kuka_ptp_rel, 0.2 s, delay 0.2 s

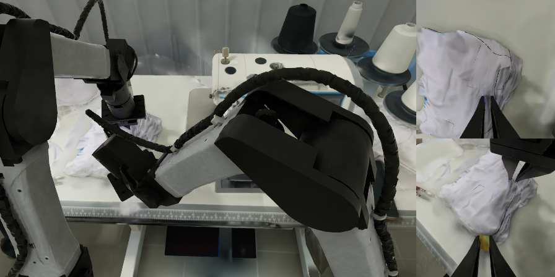R joints 64 120 67 8 19 17, 276 207 40, 59 46 -66, 62 -78 1, 17. L joints -1 111 74 -38 -4 -13, 414 233 51, 28 7 -96, 21 -98 -1, 12. Camera -79 4 560, 66 3 -75, 4 -100 -1

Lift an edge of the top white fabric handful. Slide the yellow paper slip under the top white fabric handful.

R: PTP_REL {A1 0.42, A2 -2.80, A3 -3.62, A4 0.21, A5 0.30, A6 0.31}
R: GRIP(29.9)
L: PTP_REL {A1 0.01, A2 -1.29, A3 3.01, A4 -4.18, A5 0.00, A6 -0.01}
L: GRIP(30.0)
